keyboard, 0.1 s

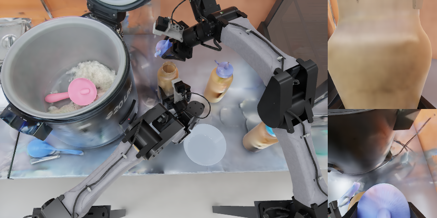R 20 606 483, -70 70 15, 9 -12 99, 57. L 37 780 442, -42 3 90, 91 1 42, 74. Camera 885, 2 92 40, 100 -2 0

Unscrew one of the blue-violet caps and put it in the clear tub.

R> x40 L> z18
